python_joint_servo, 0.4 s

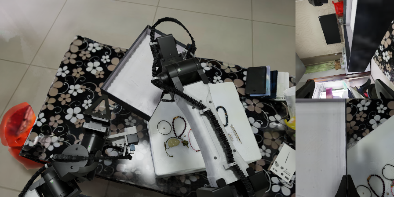R joints 32 114 119 -69 14 47, 419 -14 237, 49 2 -87, -26 -95 -17, 2. L joints -38 36 24 9 -39 96, 274 154 275, 100 3 -5, -5 15 -99, 94. Camera 63 -19 812, 44 10 -89, 22 -97 0
right.servo_j([0.558, 1.981, 2.074, -1.206, 0.243, 0.820])
right.gripper.move(0.002)
left.servo_j([-0.656, 0.633, 0.411, 0.163, -0.686, 1.678])
left.gripper.move(0.094)

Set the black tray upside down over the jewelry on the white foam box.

right.servo_j([0.556, 1.968, 2.089, -1.194, 0.219, 0.821])
right.gripper.move(0.000)
left.servo_j([-0.832, 0.664, 0.293, 0.410, -0.723, 1.853])
